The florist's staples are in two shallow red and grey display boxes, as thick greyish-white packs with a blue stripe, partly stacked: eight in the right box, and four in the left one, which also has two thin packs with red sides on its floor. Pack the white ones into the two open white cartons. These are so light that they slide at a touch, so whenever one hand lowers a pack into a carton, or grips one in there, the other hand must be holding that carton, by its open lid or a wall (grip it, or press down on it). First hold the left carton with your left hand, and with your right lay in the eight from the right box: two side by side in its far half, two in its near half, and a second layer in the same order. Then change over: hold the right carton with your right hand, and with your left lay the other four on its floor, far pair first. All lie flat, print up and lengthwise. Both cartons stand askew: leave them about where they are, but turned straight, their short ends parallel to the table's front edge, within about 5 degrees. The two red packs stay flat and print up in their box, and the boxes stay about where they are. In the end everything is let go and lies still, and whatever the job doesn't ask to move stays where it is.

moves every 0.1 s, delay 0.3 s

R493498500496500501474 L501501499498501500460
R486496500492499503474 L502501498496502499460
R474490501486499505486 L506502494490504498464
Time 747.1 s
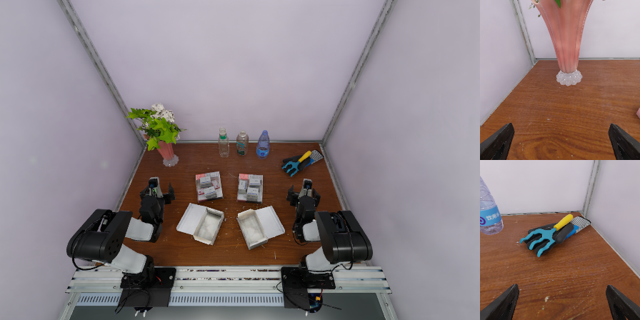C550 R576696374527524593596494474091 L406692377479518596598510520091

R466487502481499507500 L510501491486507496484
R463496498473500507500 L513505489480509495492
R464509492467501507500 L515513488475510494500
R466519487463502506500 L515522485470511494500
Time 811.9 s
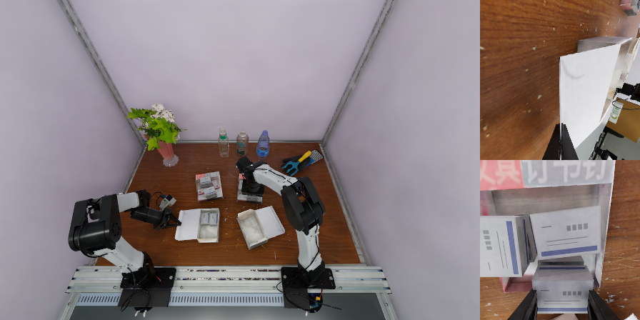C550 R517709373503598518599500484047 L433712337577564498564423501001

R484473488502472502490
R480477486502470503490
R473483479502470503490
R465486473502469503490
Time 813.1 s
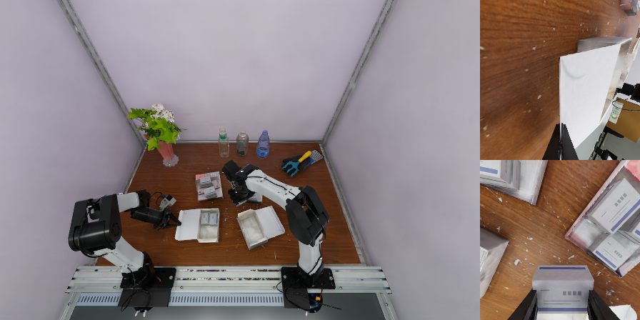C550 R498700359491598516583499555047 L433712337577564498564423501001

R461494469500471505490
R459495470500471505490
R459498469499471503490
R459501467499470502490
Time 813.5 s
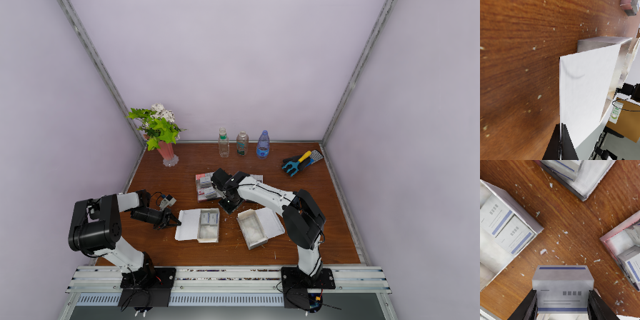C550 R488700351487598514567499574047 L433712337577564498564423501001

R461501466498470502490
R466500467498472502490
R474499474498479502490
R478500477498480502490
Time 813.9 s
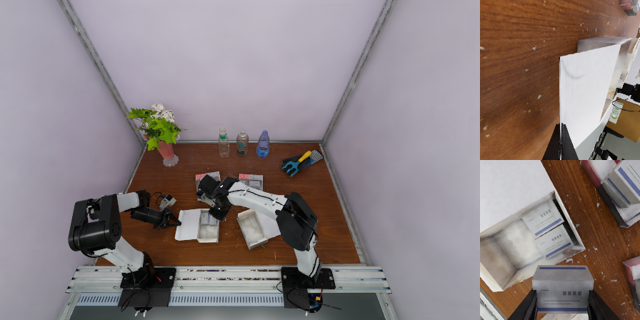C550 R475700342482598510541498591047 L433712337577564498564423501001

R481501479498480502490
R481501480497481502490
R483503481497483502490
R485504483497486502490
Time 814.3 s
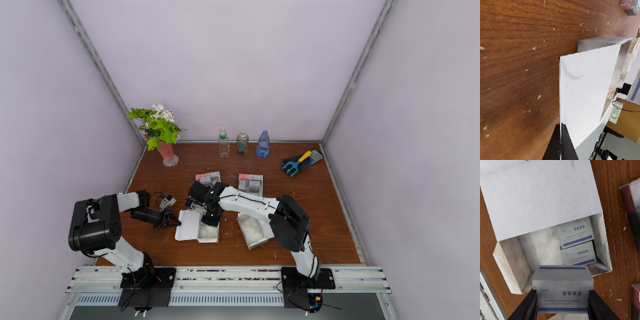C550 R468700337481598507523498597047 L433712337577564498564423501001

R488504484497488502490
R488504485497489502490
R487503485497490502490
R487503485497490502490
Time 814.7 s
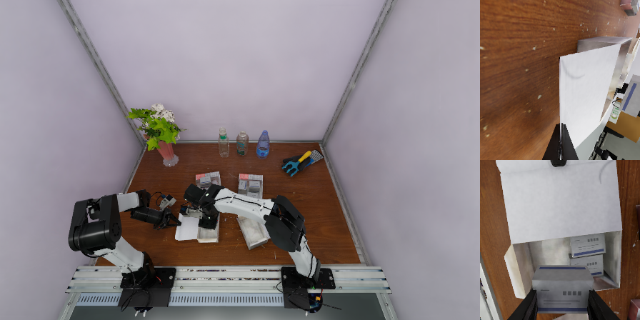C550 R466701334481598504512498599047 L433712337577564498564423501001

R488503486497491502490
R491501488497493502490
R493500489497495503490
R494499490497496503490
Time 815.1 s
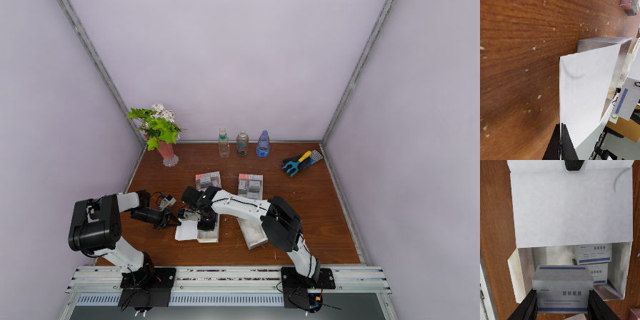C550 R464703333481598503505498600048 L433712337577564498564423501001

R494498490497497503490
R494498490497497503490
R495499491497497503490
R496499493498498502490
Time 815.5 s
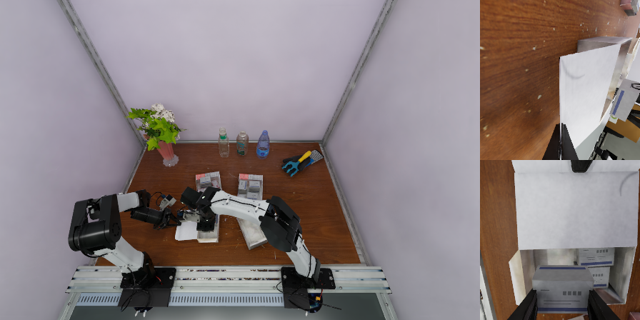C550 R463703332481598502502498600048 L433712337577564498564423501001

R498499497
hold
hold
hold
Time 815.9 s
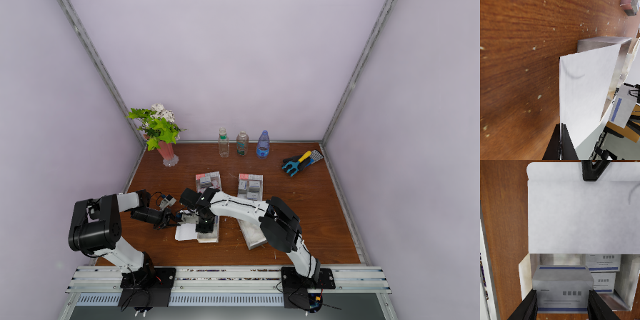C550 R461703330479598499500501600048 L433712337577564498564423501001

hold
R501505500500500499508
R501510500499500498500
R500517500498500497500
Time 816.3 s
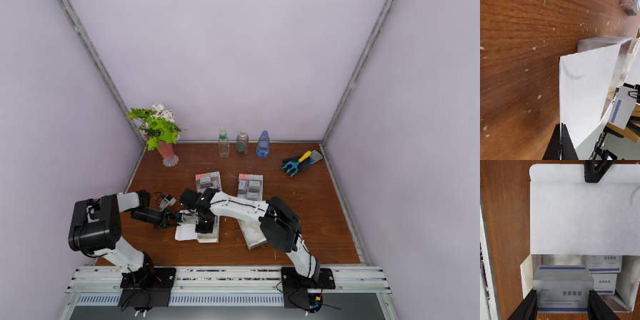C550 R461703330479598499500501600048 L433712337577564498564423501001

R500523500498500496500
R498529500497500496500
R496530500497500497500
R495529500497500498500
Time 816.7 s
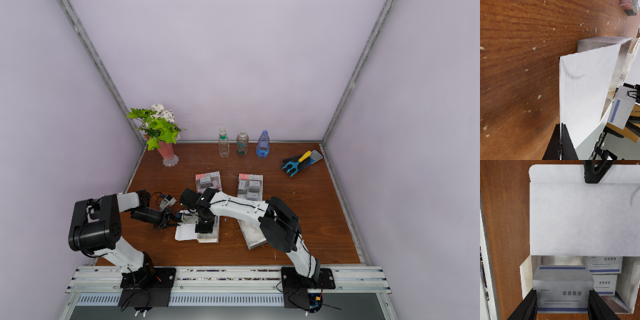C550 R461704330479598499500501600048 L433712337577564498564423501001

R495528500497500498500
R497526500497500498500
R498524500498500497500
R499521500
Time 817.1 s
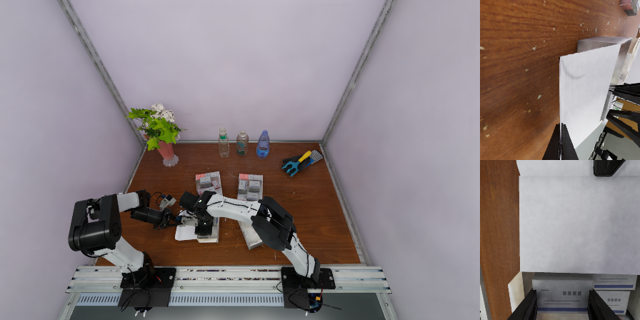C550 R459712330481598496499504600048 L433712337577564498564423500001

R499519501
R500514501499501498514
R500512501499500498512
R500510500499500498507
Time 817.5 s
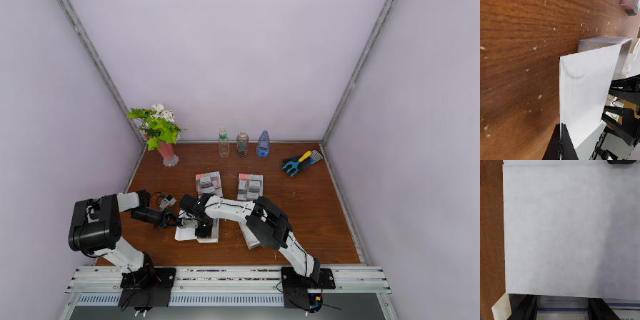C550 R459717330483598495499505600048 L433712337576564498564424500001

R501510499
R502509499
R502509498
R502501499499501499500
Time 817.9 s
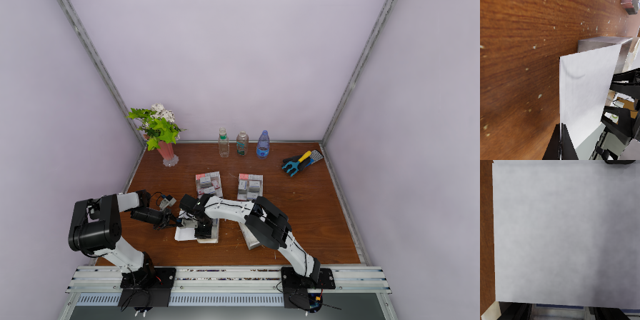C550 R459718330482598495499505600060 L433712336576564498564424500001

R503492499500501500500
R504481499501501501500
R504472499502501502500
R504460499503501504500
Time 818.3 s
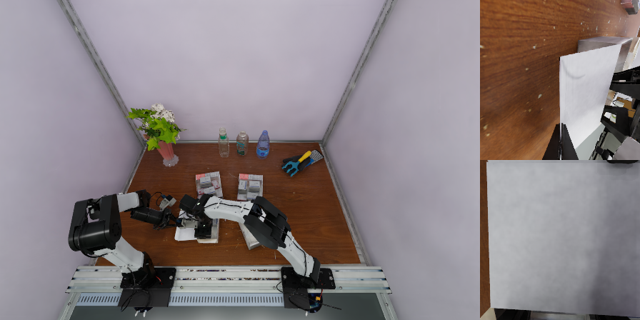C550 R458719330483598495499505600060 L433712336576564498564424500001

R505449499504501506500
R507437504504502505500
R508432510504503503500
R515446522504505501505
R525462531503505498505
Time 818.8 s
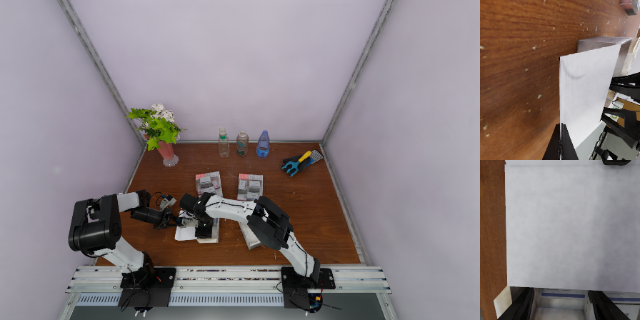C550 R460711330482598496499504600060 L433712337577564498564423500001

R534477535503506496500
R536483540503505496500
R532485539504503498500
R530485539505501499500
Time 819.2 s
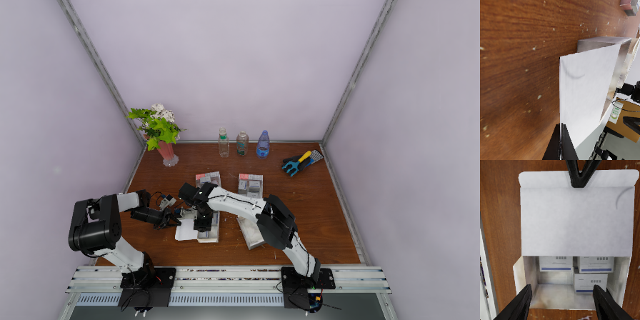C550 R462702335481598497502504600064 L433712337577564498564423501001

R529486541505501499500
R530487542505501499500
R529488541505501498500
R530493541504501497500
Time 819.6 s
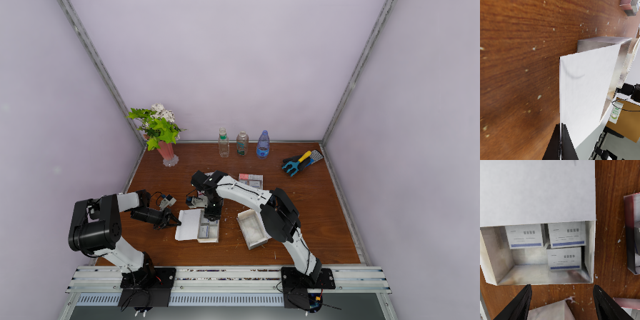C550 R472701347485599497507504600064 L433712337577564498564423500001

R531496540503501496500
R531500539502501495500
R533501538502502495500
R533500538502501495500
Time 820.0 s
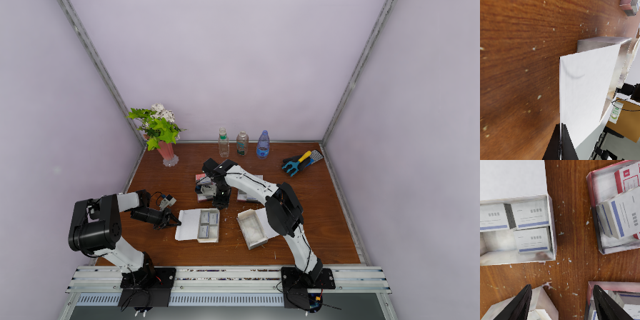C550 R480699360485599500510501599064 L433712337577564498564423500001

R533499537502501495500
R533498538503501495500
R532499534502502495500
R530500529502502495500
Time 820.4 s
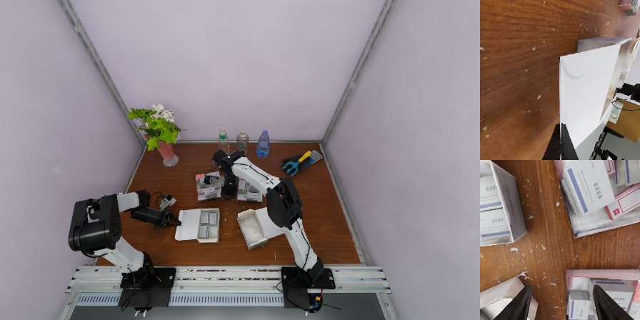C550 R487701370487599501513501599064 L433712337577564498564423500001

R526500524501501495500
R519498515501500495500
R515501511501500496500
R514503509501500496500
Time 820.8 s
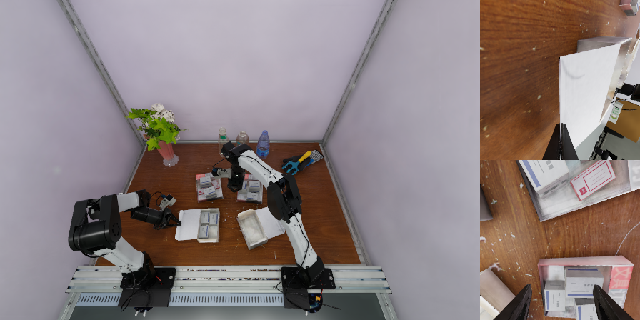C550 R496702382489599503516499599064 L433712337577564498564423500001

R514505509501501497500
R515506511501501497500
R515505512501502497500
R513504511502501497500
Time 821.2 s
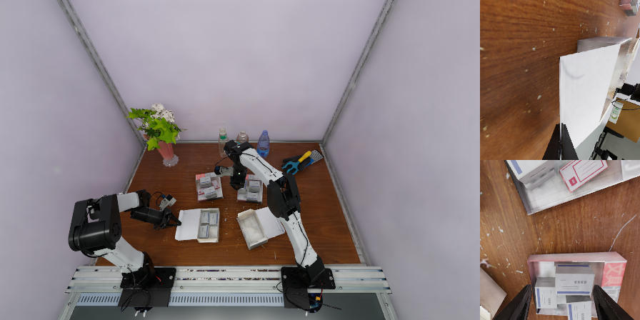C550 R497703384491600502515499599064 L433712337577564498564423500001

R512504512502501497500
R511502512503501498500
R510500511503501498500
R509498509503501498500
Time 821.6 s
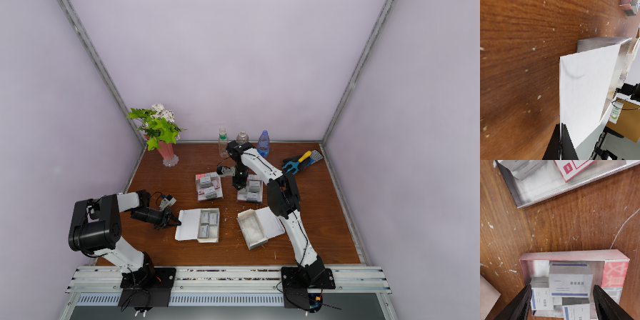C550 R500706386492600501516500599064 L433712337577564498564423500001

R508498507502501498500
R508498506
R507498506
R507497505
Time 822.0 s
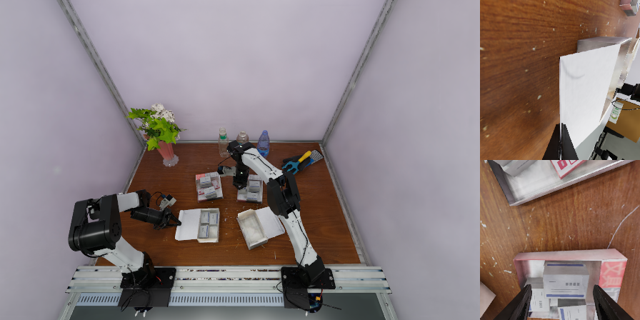C550 R501707387492600502516499599064 L433712337577564498564423500001

R505497504
R503499501
hold
hold
hold
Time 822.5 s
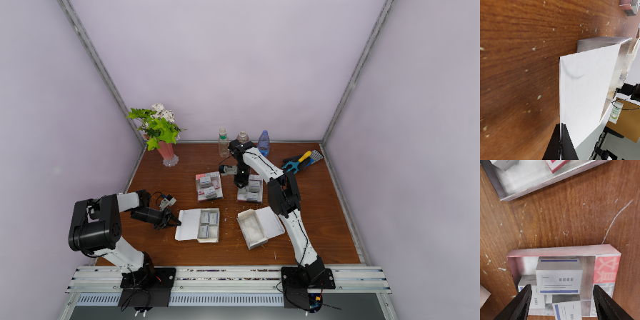C550 R502706389494600504517497599064 L433712337577564498564423500001

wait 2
R499500497499500500500
R499501495497500501500
R499504495497501500500
R499507496497500500500
R498511497497500500500
R498513498497500500500
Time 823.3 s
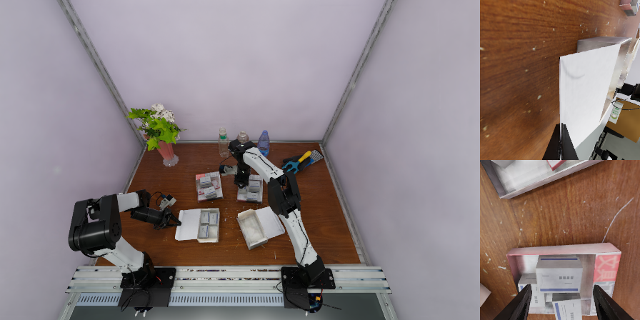C550 R503706388494600503517498599064 L433712337577564498564423500001

R497514498497500500500
R497513498
R497512499498501501500
R497510499
